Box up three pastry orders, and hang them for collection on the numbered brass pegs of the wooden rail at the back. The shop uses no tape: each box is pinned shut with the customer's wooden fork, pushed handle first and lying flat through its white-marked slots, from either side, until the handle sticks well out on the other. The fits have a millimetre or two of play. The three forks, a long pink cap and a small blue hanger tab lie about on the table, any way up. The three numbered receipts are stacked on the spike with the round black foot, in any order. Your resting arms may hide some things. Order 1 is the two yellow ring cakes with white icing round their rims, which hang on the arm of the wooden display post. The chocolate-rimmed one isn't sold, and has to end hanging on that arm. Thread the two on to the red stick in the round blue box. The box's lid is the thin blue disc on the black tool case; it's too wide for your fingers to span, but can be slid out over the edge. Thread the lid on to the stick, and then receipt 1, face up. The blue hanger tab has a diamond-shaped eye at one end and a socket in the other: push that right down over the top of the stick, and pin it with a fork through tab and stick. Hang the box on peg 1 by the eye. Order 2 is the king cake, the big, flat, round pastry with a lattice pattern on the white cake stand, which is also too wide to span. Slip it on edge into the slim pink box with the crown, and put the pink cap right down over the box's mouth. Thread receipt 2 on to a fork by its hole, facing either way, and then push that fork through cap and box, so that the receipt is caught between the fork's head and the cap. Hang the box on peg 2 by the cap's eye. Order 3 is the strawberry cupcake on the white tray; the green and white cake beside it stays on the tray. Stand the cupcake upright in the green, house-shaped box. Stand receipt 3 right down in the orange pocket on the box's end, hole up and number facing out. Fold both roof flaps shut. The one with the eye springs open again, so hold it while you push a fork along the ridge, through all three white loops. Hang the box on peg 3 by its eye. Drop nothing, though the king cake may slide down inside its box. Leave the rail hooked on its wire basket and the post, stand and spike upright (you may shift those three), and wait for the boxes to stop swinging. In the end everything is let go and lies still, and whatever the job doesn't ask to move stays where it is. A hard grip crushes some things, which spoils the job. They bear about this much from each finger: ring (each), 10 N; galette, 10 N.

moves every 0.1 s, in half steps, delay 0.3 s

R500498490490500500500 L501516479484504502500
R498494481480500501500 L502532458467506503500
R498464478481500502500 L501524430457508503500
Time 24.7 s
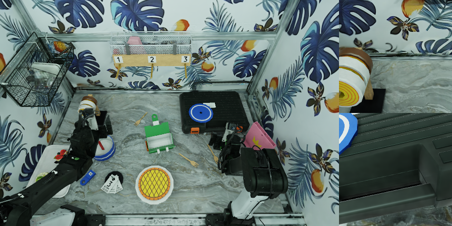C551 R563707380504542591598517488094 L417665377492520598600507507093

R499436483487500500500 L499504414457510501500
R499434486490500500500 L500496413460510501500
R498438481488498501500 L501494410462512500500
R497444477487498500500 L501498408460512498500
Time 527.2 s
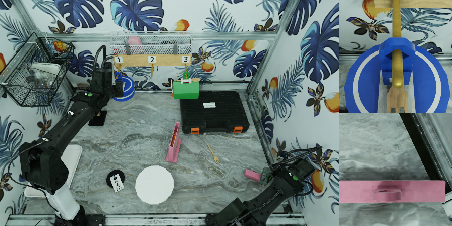C551 R600696319522587543590498457047 L435649412500551586600500500047

hold
hold
hold
hold
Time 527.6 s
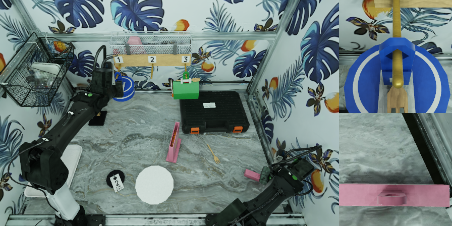C551 R600696320521587545591499459047 L435649412500551586600500500047

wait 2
R513506510502502496500
R526512520507504492500
R525532526505502493500
R521546524
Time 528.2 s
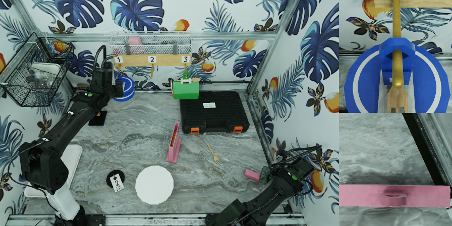C551 R600695321522586546591499459047 L435649412500551586600500500047

R515538519
R516530513
R516524510499504496500
R513528507
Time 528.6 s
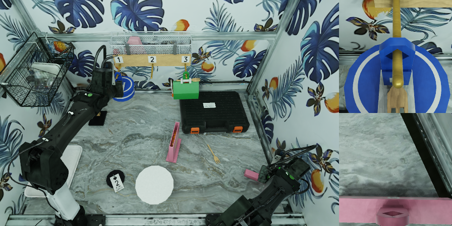C551 R601702324521586547591500459047 L435649412500551586600500500047

R511522504
R510520500497502500500
R510518500
R507522499
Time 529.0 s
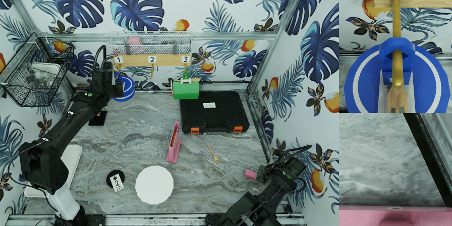C551 R602705326521585548591500459047 L435649412500551586600500500047

R504520499
R503518498496502501500
R499518496
R499516496
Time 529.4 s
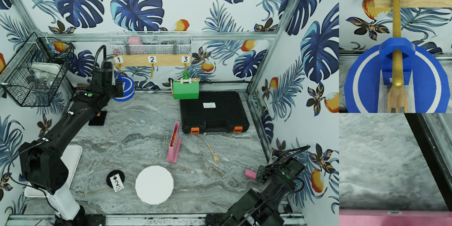C551 R602708326521585548591500459047 L435649412500551586600500500047

R501514494
R503508495
R505506493
R505508493
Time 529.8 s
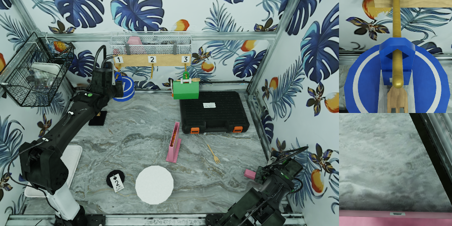C551 R601709327520586548591501459047 L435649412500551586600500500047

R505508493
R503508495
R503506495
R502502496
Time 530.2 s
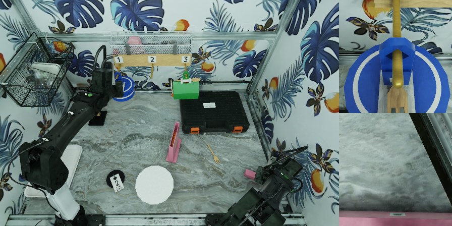C551 R602709327521586547591500459047 L435649412500551586600500500047

hold
hold
hold
R500500500498498501495
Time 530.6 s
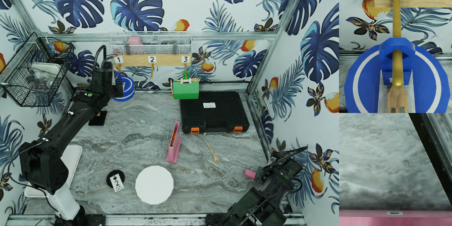C551 R602710326521586546591500458047 L435649412500551586600500500047

R500500500498498501495
R498500501498498501490
R498496501500498500490
R501496502500500500490
R501496502500500500490
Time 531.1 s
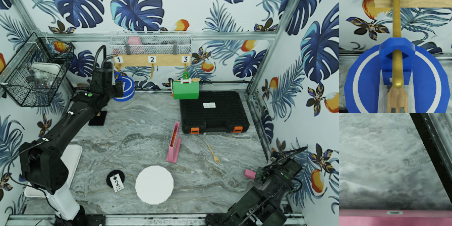C551 R602710326521587545591500458039 L435649412500551586600500500047

R501496502500500500490
R501496502500500500490
R501496502500500500495
R501496502500500500495
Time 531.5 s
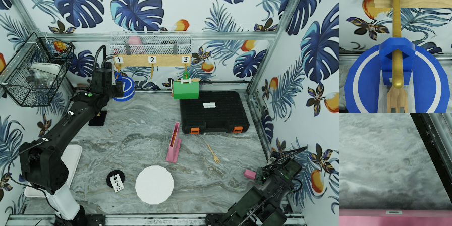C551 R602710326521587545591500458030 L435649412500551586600500500047

R501496502500500500495
R501496502502500499505
R504496502
R504496502
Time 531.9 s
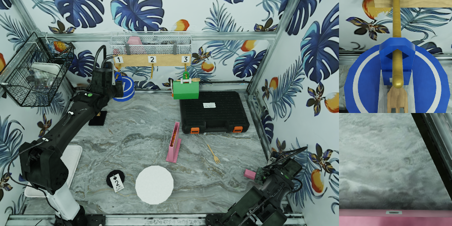C551 R601710326520587545591500458030 L435649412500551586600500500047

R502496503
R502496503
R502496503
R504496502
R502496503
R502498503
R502498503
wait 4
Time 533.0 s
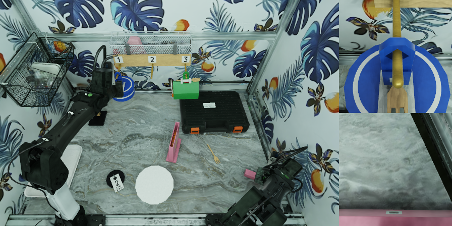C551 R602710326521587545591500459030 L435649412500551586600500500047

hold
R496484498498500501500
R493470495497500502500
R488450494495498504500
R479444493493494508500
